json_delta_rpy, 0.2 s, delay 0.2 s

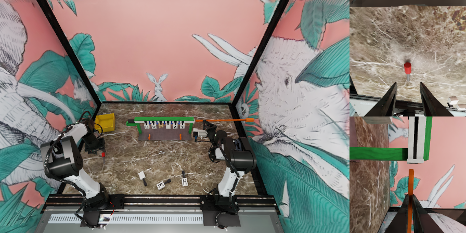R 439 -258 157, 95 32 -1, 1 0 100, 9. L 267 398 63, -8 -3 -100, 34 -94 0, 46. Camera -118 -55 897, 63 -1 -78, 0 -100 1

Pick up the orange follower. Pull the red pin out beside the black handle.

{"right": {"position": {"x": -0.4, "y": -0.1, "z": 1.1}, "grip": 0.00}, "left": {"grip": 0.50}}
